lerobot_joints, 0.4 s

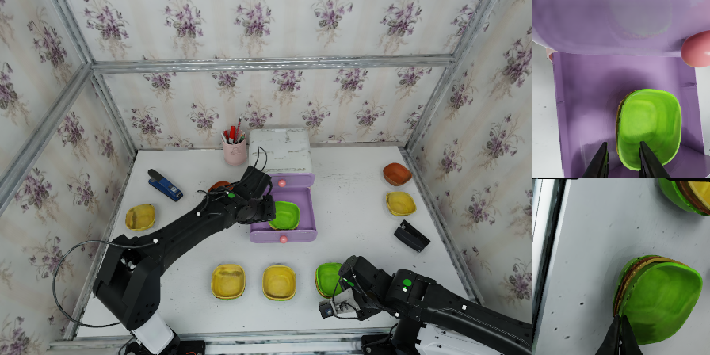R joints 53 48 30 -51 6 -58, 124 -172 68, 31 21 -93, 88 30 36, 4. L joints -38 94 77 -36 0 -39, 340 38 152, 44 -36 -82, -7 -93 36, 30. Camera -129 51 877, 64 -2 -77, -3 -100 0
{"right_j1.pos": 52.6, "right_j2.pos": 48.2, "right_j3.pos": 29.9, "right_j4.pos": -51.2, "right_j5.pos": 6.2, "right_j6.pos": -58.3, "right_grip.pos": 4, "left_j1.pos": -37.8, "left_j2.pos": 94.3, "left_j3.pos": 76.8, "left_j4.pos": -35.5, "left_j5.pos": 0.1, "left_j6.pos": -38.8, "left_grip.pos": 31}

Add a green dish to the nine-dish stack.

{"right_j1.pos": 53.2, "right_j2.pos": 47.9, "right_j3.pos": 29.6, "right_j4.pos": -51.1, "right_j5.pos": 6.4, "right_j6.pos": -59.0, "right_grip.pos": 0, "left_j1.pos": -38.2, "left_j2.pos": 95.9, "left_j3.pos": 76.1, "left_j4.pos": -35.3, "left_j5.pos": -0.8, "left_j6.pos": -40.0, "left_grip.pos": 31}
